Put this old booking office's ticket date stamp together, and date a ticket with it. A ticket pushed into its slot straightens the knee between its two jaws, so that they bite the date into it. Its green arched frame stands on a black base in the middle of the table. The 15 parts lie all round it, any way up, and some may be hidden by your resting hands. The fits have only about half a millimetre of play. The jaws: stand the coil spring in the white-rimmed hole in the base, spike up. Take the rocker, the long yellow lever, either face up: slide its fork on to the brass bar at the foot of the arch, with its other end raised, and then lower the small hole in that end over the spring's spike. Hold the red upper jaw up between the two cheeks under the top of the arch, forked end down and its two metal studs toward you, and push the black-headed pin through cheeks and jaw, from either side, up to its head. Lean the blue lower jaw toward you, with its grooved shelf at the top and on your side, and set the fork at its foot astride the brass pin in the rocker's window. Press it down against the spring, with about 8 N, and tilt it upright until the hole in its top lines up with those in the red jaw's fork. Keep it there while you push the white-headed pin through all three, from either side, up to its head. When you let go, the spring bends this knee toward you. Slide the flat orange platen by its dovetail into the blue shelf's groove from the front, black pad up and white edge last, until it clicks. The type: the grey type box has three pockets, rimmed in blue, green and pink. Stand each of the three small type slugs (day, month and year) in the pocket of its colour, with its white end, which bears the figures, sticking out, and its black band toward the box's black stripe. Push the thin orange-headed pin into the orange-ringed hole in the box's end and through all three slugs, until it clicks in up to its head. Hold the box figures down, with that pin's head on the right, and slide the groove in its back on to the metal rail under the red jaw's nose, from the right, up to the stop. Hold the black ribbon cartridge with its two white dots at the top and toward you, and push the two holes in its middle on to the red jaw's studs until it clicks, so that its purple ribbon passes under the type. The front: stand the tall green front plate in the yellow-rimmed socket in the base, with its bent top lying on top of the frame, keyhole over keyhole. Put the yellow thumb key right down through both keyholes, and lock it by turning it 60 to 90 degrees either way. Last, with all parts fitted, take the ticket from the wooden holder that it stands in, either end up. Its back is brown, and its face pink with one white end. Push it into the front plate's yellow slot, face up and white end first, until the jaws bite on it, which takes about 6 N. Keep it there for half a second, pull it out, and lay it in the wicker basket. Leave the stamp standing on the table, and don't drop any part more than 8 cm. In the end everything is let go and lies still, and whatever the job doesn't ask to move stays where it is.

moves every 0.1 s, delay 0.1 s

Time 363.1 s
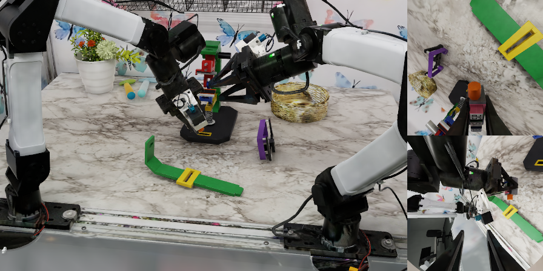C528 R504593471415547523552582525038 L496629500537592513414539467021

R506496475492499498500 L504544492491497526490
R505500481493499498500 L496537492493496523490
R503503485493499499500 L491530493494496521490
R502503487494499499500 L491525494495497519490
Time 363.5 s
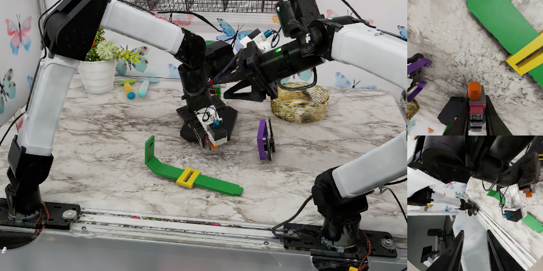C528 R506590467415548522552582525038 L502640499518598505408519465021

R501503489494499499500 L490521494496498517490
R500503490495499500500 L488520493496498515490
R500502490496499500500 L487519493496499514490
R500501491496499500500 L487518494497499511490
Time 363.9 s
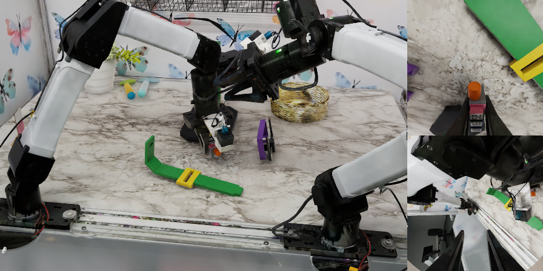C528 R506591466415549521553582523038 L503644499509600501407508463021

R500503492496499500500 L488518495498499509490
R500502494497500500500 L487516494499499508490
R500500496 L488518495499499508490
R499501498 L488520495499499508490
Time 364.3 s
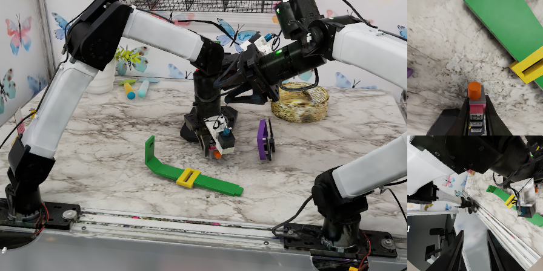C528 R506591464415550520553582521038 L503645499506600500407506463021

L488521495499500508490
L488520495500500508490
L488518495500500507490
L487517494499500507490
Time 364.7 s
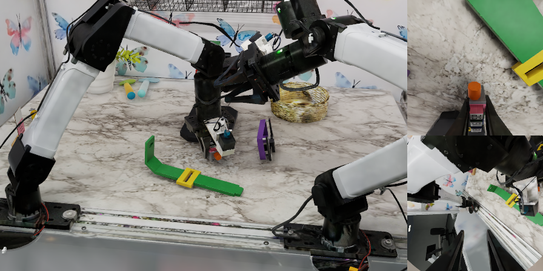C528 R506590463415549520553583521038 L503647499506600500407506462021

L487516494499499507490
L487515494499499507490
L488515495499500507490
L489513495499500507490
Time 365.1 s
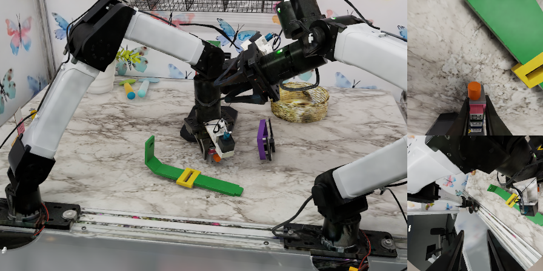C528 R506590463415549520553583521038 L502648499505600500407504462021

L492509497499500505490
L494504497500500503490
L495500498
L496500498
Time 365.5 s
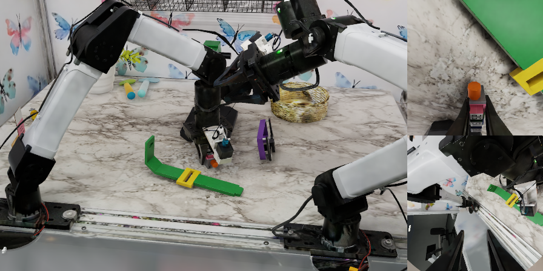C528 R506590463415549520553583521038 L501651498501600500407501462021

L496500498
L496500498
L496500499
L497500499
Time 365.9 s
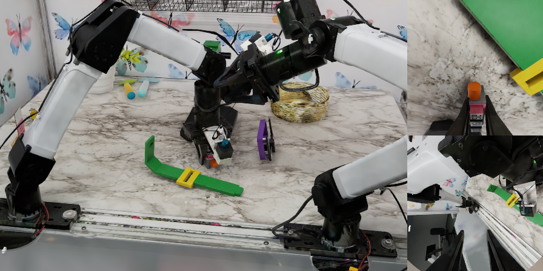C528 R506591463415549520553582521038 L501651498501600500407501462021

L498500499
L498500499
L498500499
L498500499
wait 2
L499500499499500501525
L499499499499500501525
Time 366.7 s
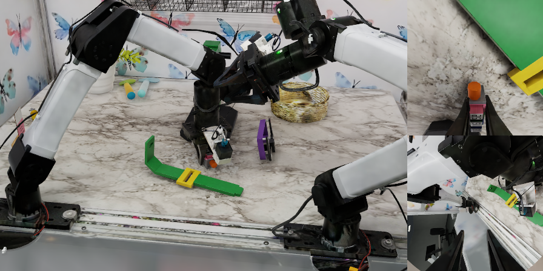C528 R506591463415549520553582521038 L500651497500600500407500462025

L501498500500500500517
L506498503
L506493503
L506488503
L506476503
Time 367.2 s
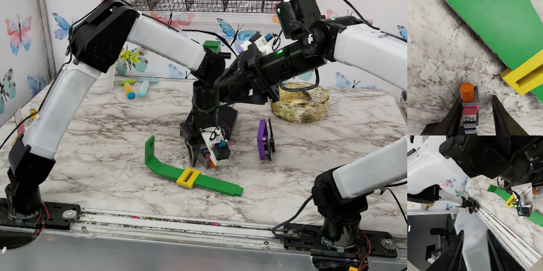C528 R506591463415549520553582521038 L498651497497600499407497462045

L507464504501500497500
L508467504502500496500
L507475503502500496500
L505483503502500496500
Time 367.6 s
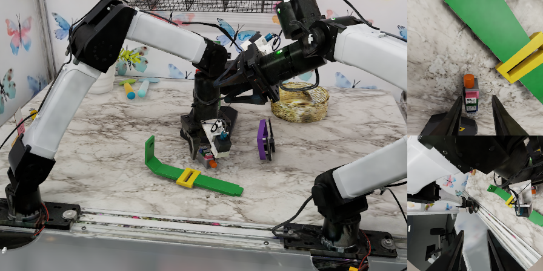C528 R506591463415549520553582521038 L498646497496600498408495462045

L507485504502500495500
L509485505502500495500
L509485505502500495500
L509485505502500495500
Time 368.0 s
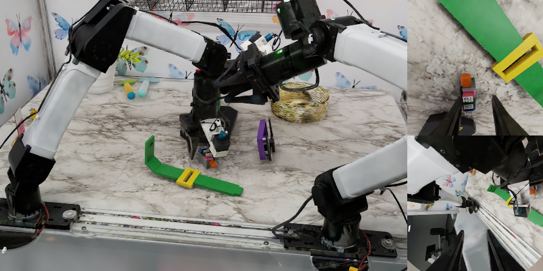C528 R506591463415549520553582521038 L498645496495600498408494462045

L507489503502500495500
L504494502501500497500
L502499501
L502503500
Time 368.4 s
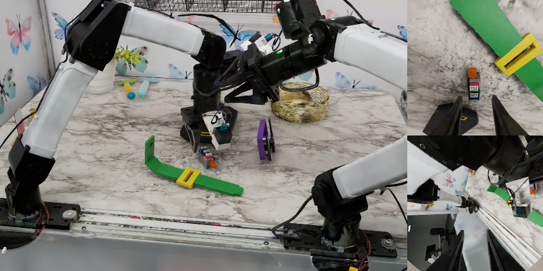C528 R506591463415549520553582521038 L500641497499600500407499462045

L501503500
L501503500
L501503500
L501503500
L500503500
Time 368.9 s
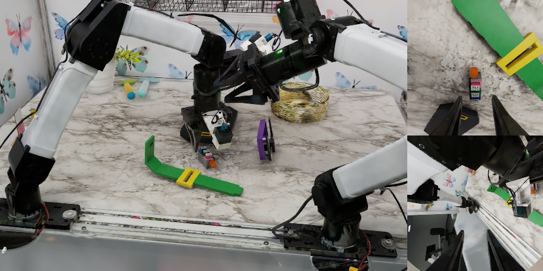C528 R506591463415549520553582521038 L500641498500600500407500462045

L499503499
L499503499
L499503499
L499503499
L499503499
L499502498
L500501497
L500500496500501501505
L501499494500501501505
L502499493
